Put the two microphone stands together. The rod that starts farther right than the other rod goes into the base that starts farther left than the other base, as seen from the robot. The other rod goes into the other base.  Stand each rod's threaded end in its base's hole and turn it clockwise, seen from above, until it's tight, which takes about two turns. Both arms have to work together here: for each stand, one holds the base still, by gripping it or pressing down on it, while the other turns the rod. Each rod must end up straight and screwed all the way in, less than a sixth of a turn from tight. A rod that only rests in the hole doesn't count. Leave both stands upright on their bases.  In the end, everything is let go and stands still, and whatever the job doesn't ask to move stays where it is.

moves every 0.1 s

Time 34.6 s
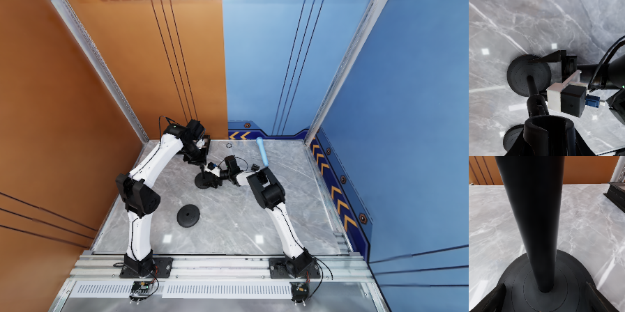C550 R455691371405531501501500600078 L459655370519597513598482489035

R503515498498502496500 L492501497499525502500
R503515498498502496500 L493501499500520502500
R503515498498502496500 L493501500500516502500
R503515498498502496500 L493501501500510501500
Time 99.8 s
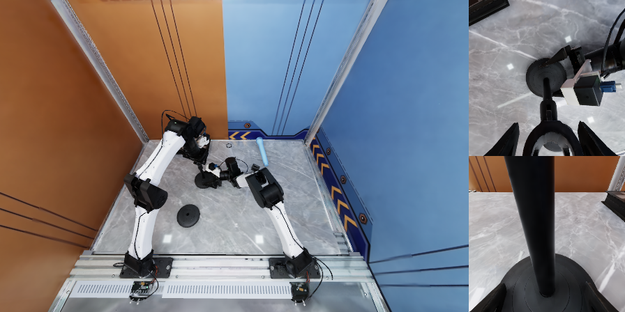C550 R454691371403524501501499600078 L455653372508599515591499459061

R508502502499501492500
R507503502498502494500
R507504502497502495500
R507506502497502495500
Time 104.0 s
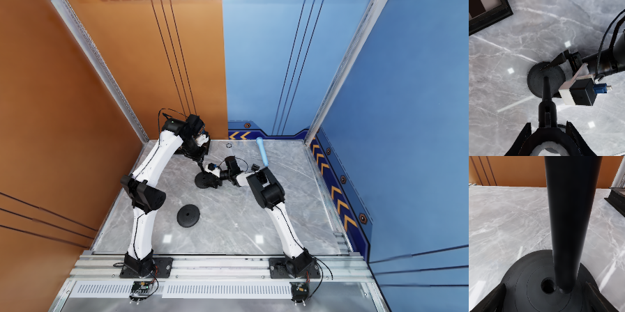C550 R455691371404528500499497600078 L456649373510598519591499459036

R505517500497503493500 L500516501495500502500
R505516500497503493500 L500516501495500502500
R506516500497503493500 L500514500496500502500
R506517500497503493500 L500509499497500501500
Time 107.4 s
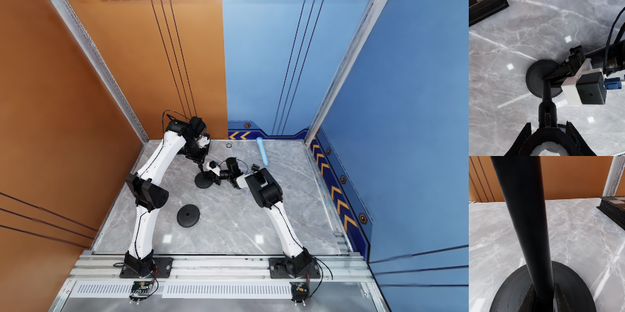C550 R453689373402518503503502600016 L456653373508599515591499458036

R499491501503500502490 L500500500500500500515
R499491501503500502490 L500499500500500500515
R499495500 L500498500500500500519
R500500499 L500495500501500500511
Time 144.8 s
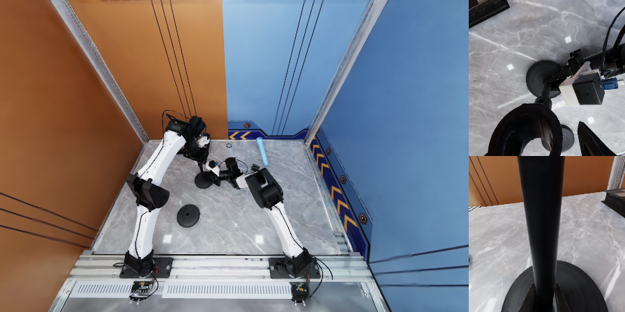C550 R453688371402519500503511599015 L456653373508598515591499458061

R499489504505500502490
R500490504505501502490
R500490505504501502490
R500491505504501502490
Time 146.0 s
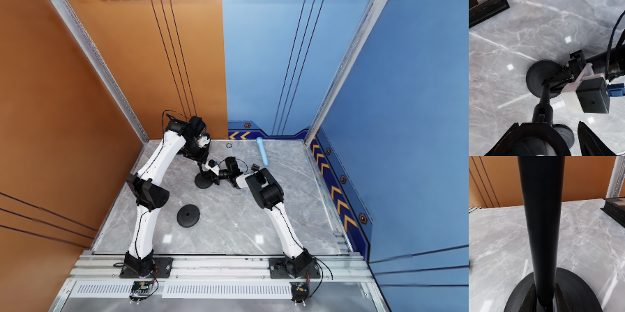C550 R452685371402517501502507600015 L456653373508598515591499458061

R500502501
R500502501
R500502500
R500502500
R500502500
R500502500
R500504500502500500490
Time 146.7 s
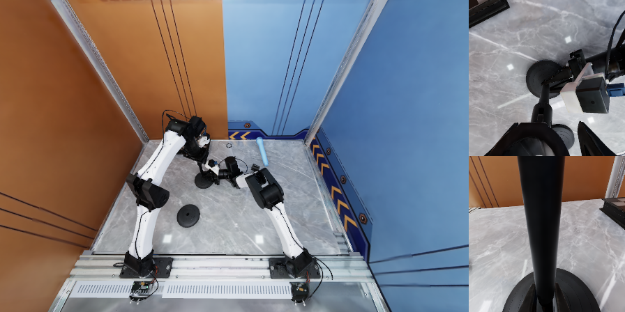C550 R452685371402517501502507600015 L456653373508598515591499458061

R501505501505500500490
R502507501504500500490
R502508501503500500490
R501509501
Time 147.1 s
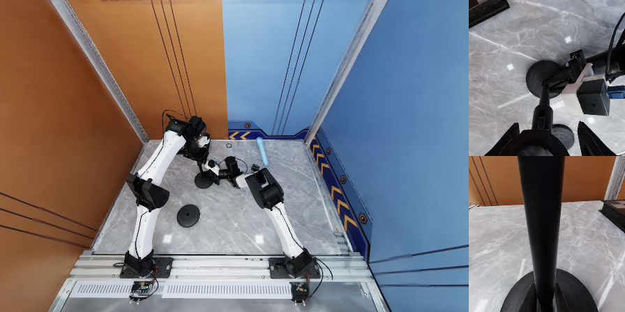C550 R452685371402518502502503600015 L456653373508598515591499458061

R501510501
R501510501
R502511500
R502512500
R502512500
R502512500
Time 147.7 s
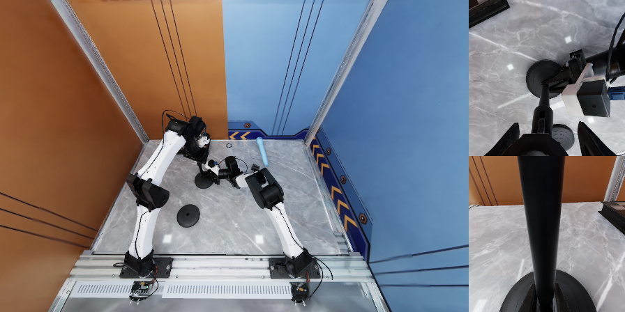C550 R452685372402517502502502600015 L456653373508598515591499458061

R502512500
R502512500
R502512500
R502509500
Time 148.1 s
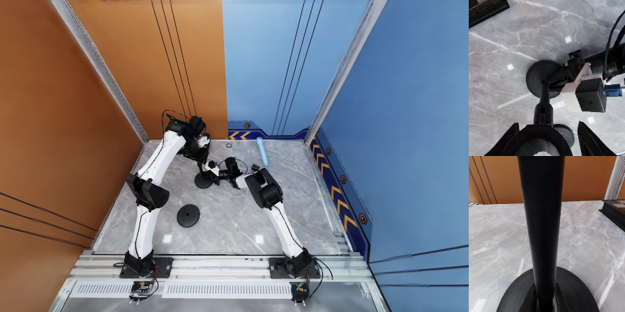C550 R452687372402517502502502600015 L456653373508598515591499458061

R501503500
hold
hold
hold
R501500500
R501500500
R501500500
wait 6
R500501499
R500502499
R500502499
R500503499
R500503499
R500504499
R500505499
R500505499
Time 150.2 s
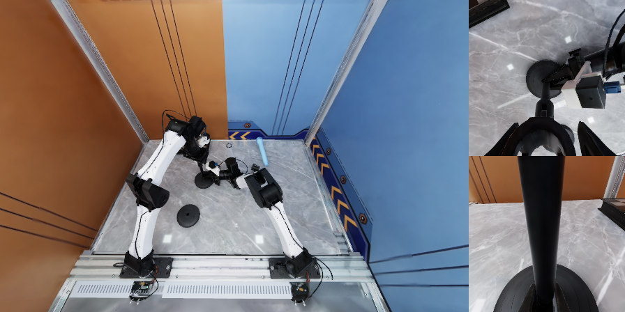C550 R453688372402517502502502600015 L456653373508598515591499458061

R500505499
R500505499
R500504499
R500504499
R500502499
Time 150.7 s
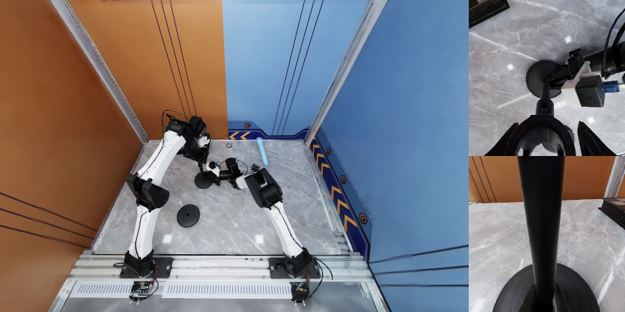C550 R453689372401517502502502600015 L456653373508598515591499458061

R500502499
R500502499
R500502499
R500502499
R500502499
R500502499
R500502499
R500502499
R500502499
R501502499
R501503499
R500503499
R501504499
R501504499
R501504499
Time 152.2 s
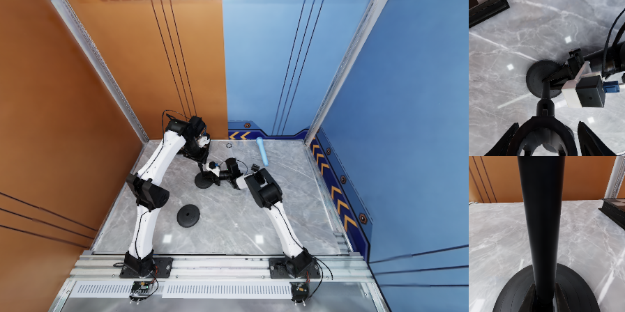C550 R453689372401517502502502600015 L456653373508598515591499458061

R501504499
R501504499
R501504499
R501504499
R501504499
R501504499
R501504499
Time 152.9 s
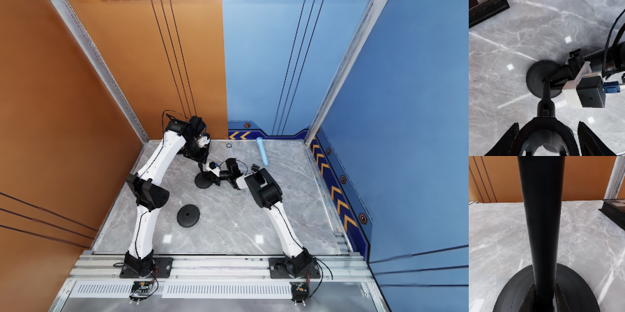C550 R453689372401516502502501600015 L456653373508598515591499458061

R501504500
R500504500
R500504500
R500504500
R500504500
R500504500
R500503500
R500503500
R500503499
R500503499499499499490
R500503499
R499503499
R499503500
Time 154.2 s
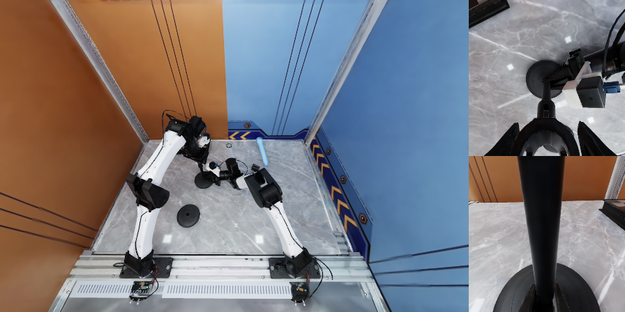C550 R453689372401517501501501600015 L456653373508598515591499458061

R499503500
R499503500
R499503500
R499503500
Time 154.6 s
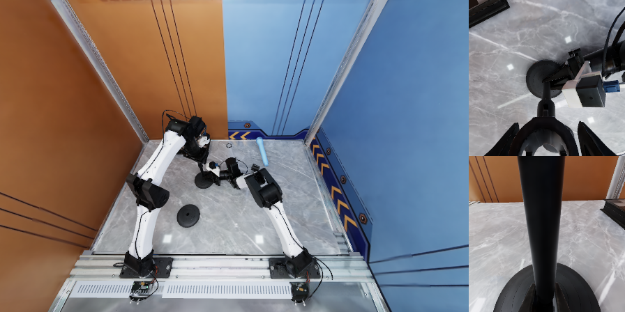C550 R453689372401517500500501600015 L456653373508598515591499458061

R500503500
R500502501
R500502501
R500502500
R500502500
R501502500
R501502500
R501502500
R500502500
R500502500
hold
hold
R499501500
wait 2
R499502501
R499501501
R499501501
R498502501
R498502501
R498502501
R498502501
R498502501
R498502501
R499502501
R499502501
R499502501
R499502501
R499502501
R499502501
R499502501
R499502501
R499502501
R498501501
R498501501
R498500500500500500490
hold
R498499500501500501490
R498499500
R498499500
R498499500
R498499500
R498499500
R498498500
R498498500
R498499500
R498499500
R498499500
R498498500
R498499500
R498498500
R498498500
R498498500
R498499500
R498499500
R498498500
R498498500501500501490
R498498500
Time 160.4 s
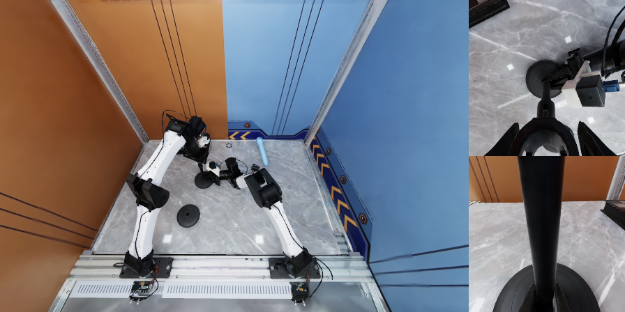C550 R453689372401516500500501600015 L456653373508598515591499458061

R498497500
R498497500502500501490
R498496500
R498496500
R498496501
R498496500
R498496500
R498496500
R498496501
R498496501
R498496500
R498496501
R499496500
R499496501
R499496501
R499496500
R499496500
R499496500
R499497500
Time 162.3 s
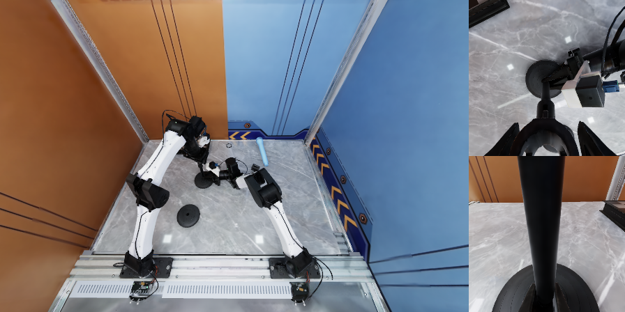C550 R453689372401516500500500600015 L456653373508598515591499459061

R499497500
R499497500501499502514
R499497500501499501506
R500497500
R500497499
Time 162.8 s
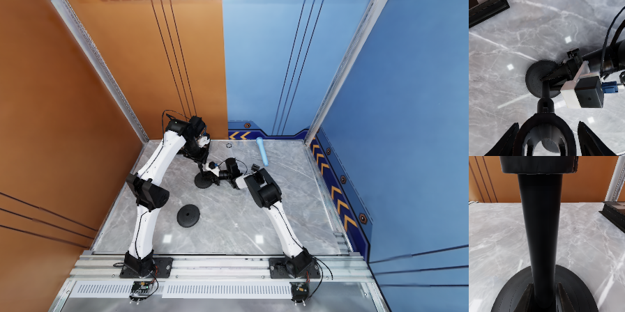C550 R452688372401516501501499600021 L456653373508598515591499459061

R501497499
R501497500
R501498500
R501498500
R501498500
R501498500
R501498500
R501498500
R501498500
R501498500
R501498501
R501498501
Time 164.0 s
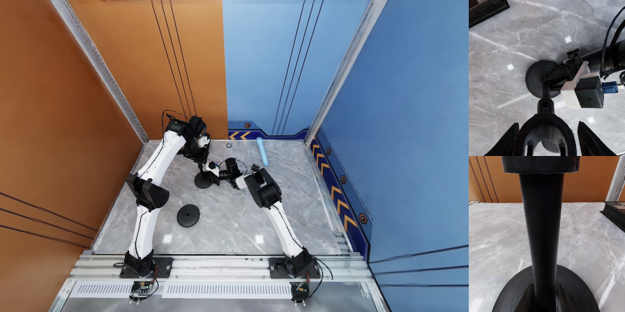C550 R452688372401516500500500600021 L456653373508598515591499459061

R500498501
R500498500
R500498501
R500498501
R500498500501500501521
R499497500501500501521
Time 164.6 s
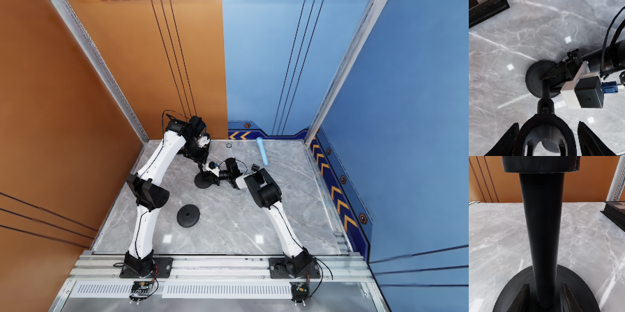C550 R452688372401516500500500600036 L456653373508598515591499459061

R500497500501500501535
R500497501501500501524
R500497501501500501512
R499497500
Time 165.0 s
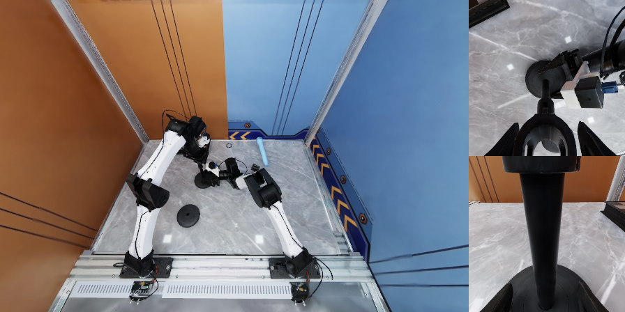C550 R452688372401516500500500600065 L456653373508598515591499459061

R499497500
R500497500
R503500501501501498514
R505503501501501494514
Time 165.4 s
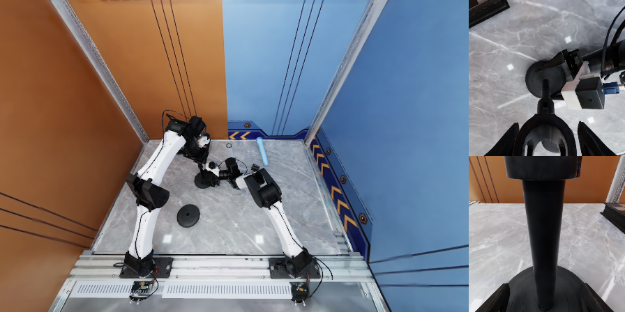C550 R452688372401516500500499600075 L456653373508598515591499459061

R507505501500502491507
R508504501501502489500
R510500503501503489500
R511501504500503488500
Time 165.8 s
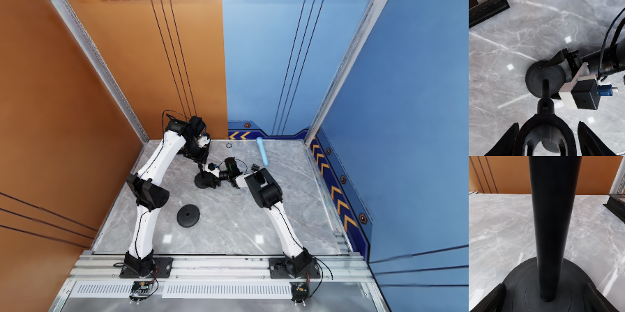C550 R453691371403523500499498600078 L456653373508598515591499459061

R511502503499503490500
R509503503498503492500
R509504503498503493500
R508506503497503494500
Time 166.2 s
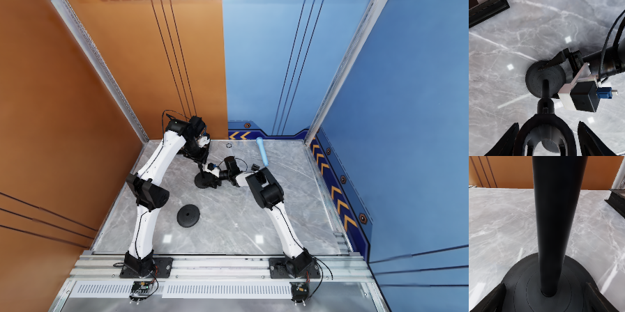C550 R454691371404527499499497600078 L456653373508598515591499459061

R509508502496504494500
R509510502495504493500
R510513501495504493500
R510516500494505492500
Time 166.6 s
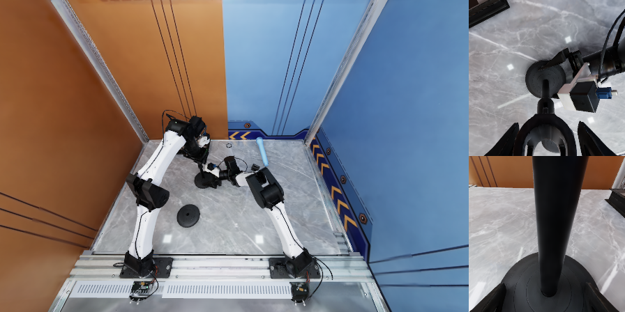C550 R454691371404527499499497600078 L456653373508598515591499459061

R510516500494504492500
R510516500494504493500
R510516500494504493500
R510515500494504493500
R510516500494504493500
R510515500494504493500
R510515500494504493500
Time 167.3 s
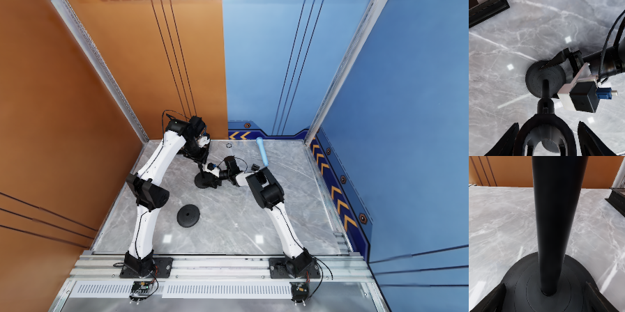C550 R454691371404528500499497600078 L456653373508598515591499459061

R509515499494504494500
R508515499494503495500
R506514498495502496500
R505514498495502496500
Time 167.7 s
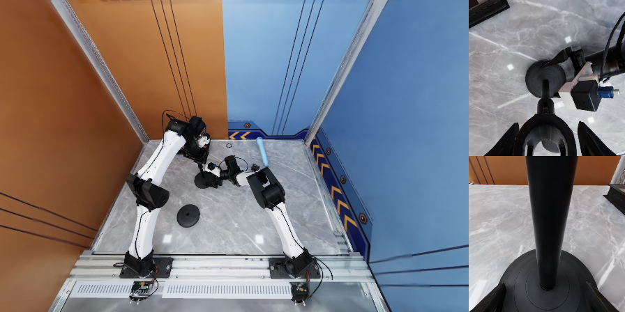C550 R455691371405530501500498600078 L456653373508598515591499459061

R504513499496502496500
R504513499496502497500
R503512498496501497500
R503512498496501497500
R503512498496501497500
R503512498496501497500
R503512498496501497500
R503512498496501497500
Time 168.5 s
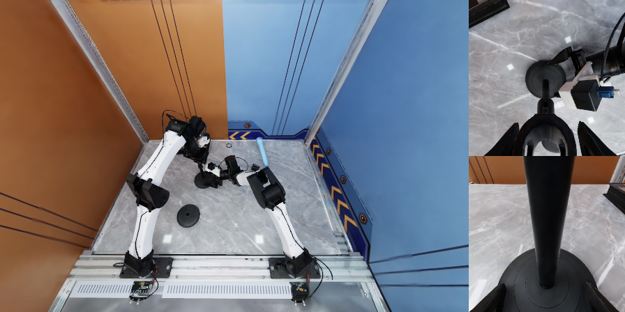C550 R455692372405531501501499600078 L456653373508598515591499459061

R503512498496501498500
R503512498496501498500
R503513498497501497500 L499501500499500500495
R503514498497501497500 L499503500499500500495
R503515497498501497500 L499504500499500500491
R503516497498501497500 L498505501499500501494
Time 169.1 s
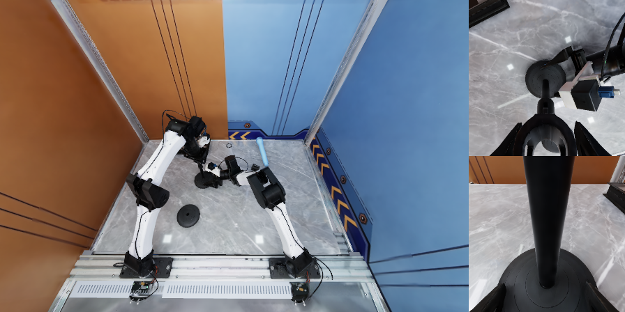C550 R456692372405531501501499600078 L456653373508599515591499459052

R503516497498501497500 L498505501499500501492
R502516497498501497500 L499503502500500500495
R502516497498501497500 L499503502500500500494
R502515497498501497500 L499503502
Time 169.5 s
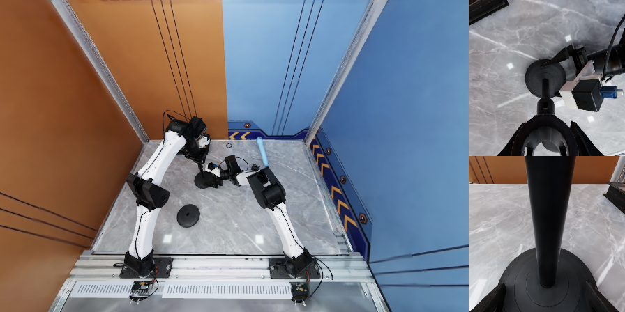C550 R456692371405531501501498600078 L456654373507599514591499459044

R502516497498501497500 L499502502
R502516497498500497500 L499501502
R502515497498500497500 L500500503
R502516497498500497500 L500497504
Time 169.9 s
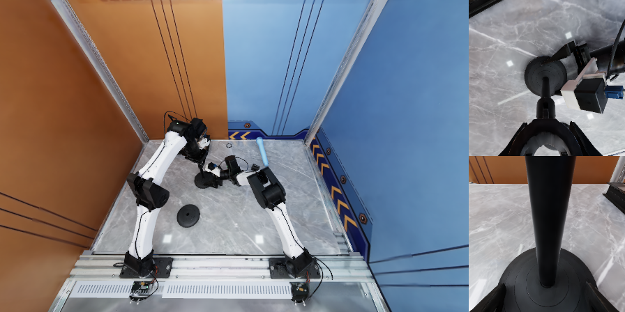C550 R456692371405531501501498600078 L455655372506599512591499459043

R502515498498500497500 L501496505503500499500
R502516497498500497500 L501496505503500499500
R502516497498500497500 L502496505503500499500
R502515498498500497500 L502496504503500499500
R502515498498500497500 L502496504503500499500
R502515497498500497500 L502496504503500499500
R502515497498500497500 L502496504
R502515497498500497500 L502497504
R502516498498500497500 L502498505
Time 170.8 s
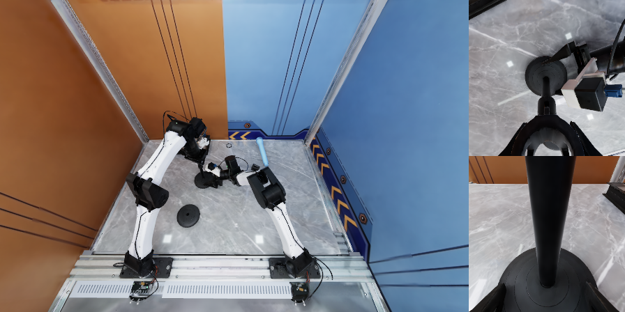C550 R456692371405531501501498600078 L455654372507599513591499459043

R502515497498500497500 L503498505
R502515497498500497500 L503499505
R502515498498500497500 L502499505
R502516497498500497500 L502501504
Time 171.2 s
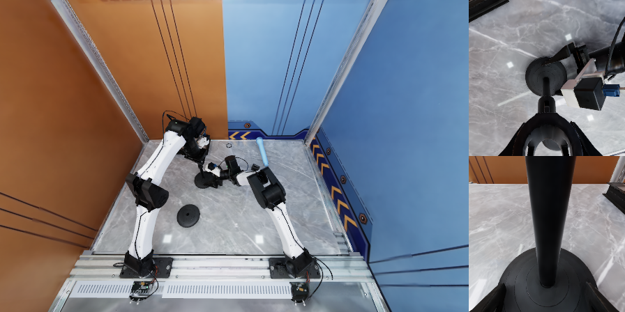C550 R456692371405531501501498600078 L455654372507599514591499459043

R502516497498500497500 L502501504
R502515497498500497500 L502501504
R502516497498500497500 L502501504
R502515497498500497500 L502501504
R502515497498500497500 L502501504
R502515498498500497500 L502502504
R502516497498500497500 L502503503
R502515498498500497500 L501503503
R502515498498500497500 L501503503501506500500
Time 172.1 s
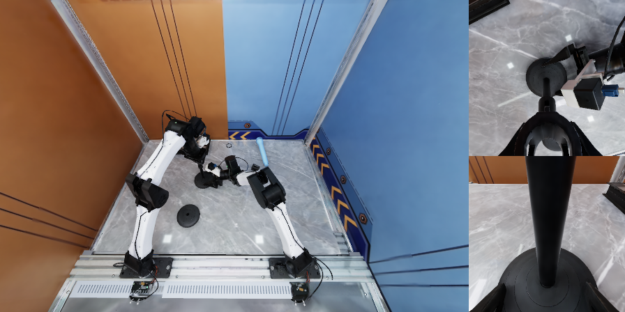C550 R456692371405531501501498600078 L455653373507599514591499459043

R502515497498500497500 L501503503501511501500
R502515497498500497500 L502503502501516502495
R502516497498500497500 L501502502501519503495
R502515498498500497500 L501502502502530504500
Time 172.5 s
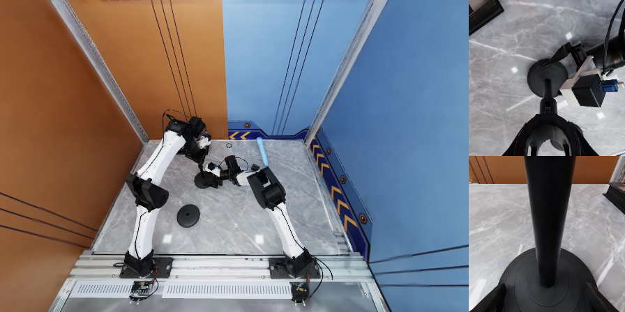C550 R456692371405531501501498600078 L455653373507599515584502446039

R502515497498500497500 L501503501503540506500
R502515497498500497500 L501505500502549508500
R502516498498501497500 L501505500503553509500
R502516497498500497500 L501502501504555509500
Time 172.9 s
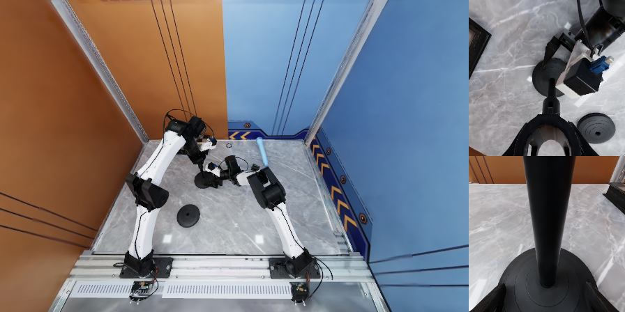C550 R456692371405531501501498600078 L455653373507599515553509416039

R502515497498500497500 L501502501504556509500
R502515497498500497500 L501503501502541507500
R502515498498501497500 L501503500501526504500
R502516497498500497500 L501503500500514502500
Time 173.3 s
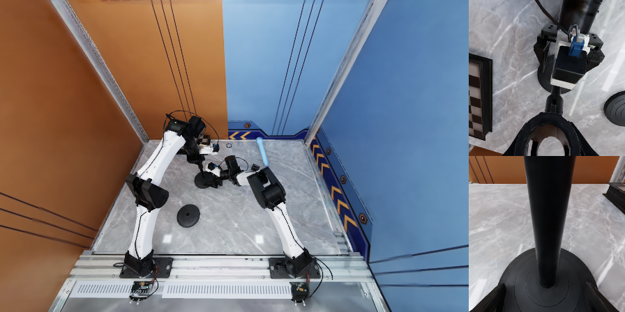C550 R456692371405531501501498600078 L455653373506599516518514403039

R502516497498500497500 L501504500499508501500
R502515497498500497500 L501505500499504500500
R502515497498500497500 L501504499
R502516498498501497500 L501504500
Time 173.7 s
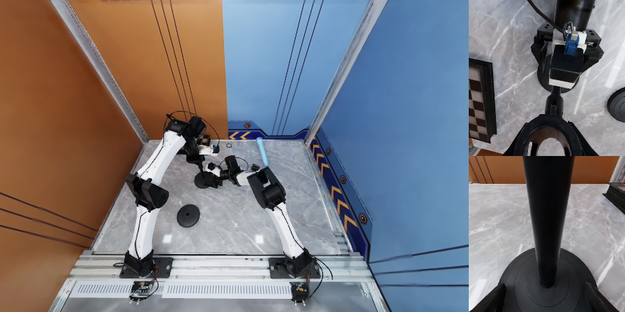C550 R456692371405531501501498600078 L455654373506599515513514402039

R502515497498500497500 L502503500
R502515498498500497500 L502501500
R502516497498500497500 L502501500
R502515497498500497500
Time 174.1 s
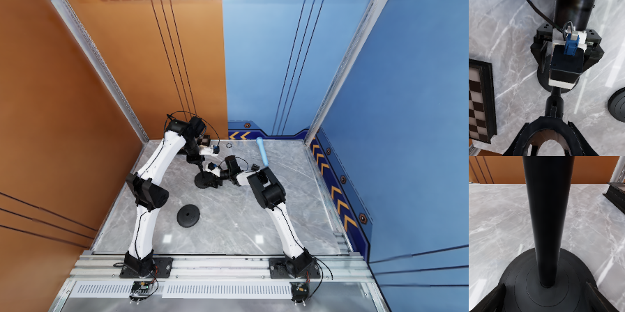C550 R456692371405531501501498600078 L455654373506599515513514402039

R502515497498500497500
R502516497498500497500
R502516497498500497500
R502515497498500497500
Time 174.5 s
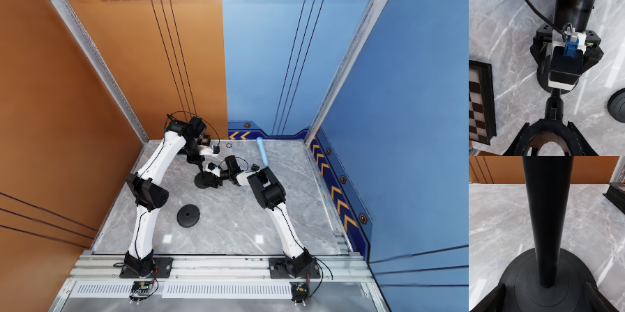C550 R456692371405531501501498600078 L455654373507599515513514402039

R502515498498501497500
R502515498498501497500
R502516498498500497500 L500500500501518503500
R502516498498500497500 L499500500503537506500
R502516498498501497500 L499500500504553509500
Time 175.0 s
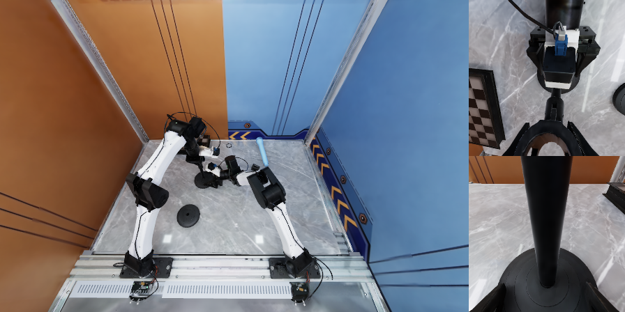C550 R456692371405531501501498600078 L455654373507599514495515401039

R502515497498500497500 L499500500505561511500
R502515498498500497500 L499498500505566511500
R502515498498501497500 L499498500505568511500
R502515497498500497500 L499498500504550508500
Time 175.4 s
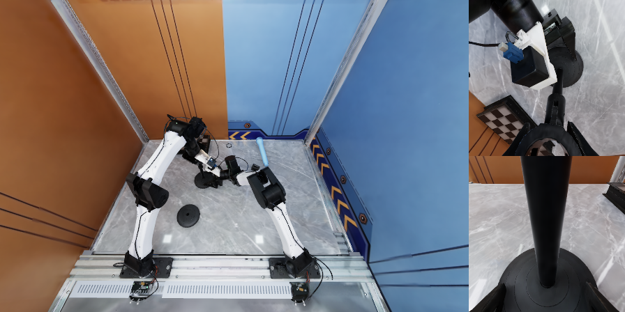C550 R456692371405531501501498600078 L455654373507599515440516421039

R502516497498500497500 L499499500502532506500
R502516497498500497500 L499500499501517503500
R502516497498501497500 L499500499500509502500
R502515497498500497500 L499500499500505501500
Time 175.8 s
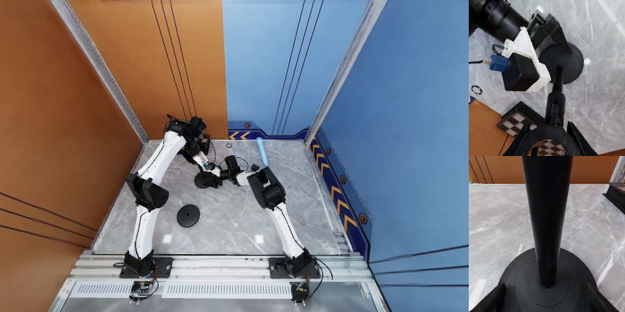C550 R456692371405531501501498600078 L455654373507599515426515435039

R502516497498500497500 L499499499500503501500
R502516498498501497500
R502516497498500497500
R502515497498500497500
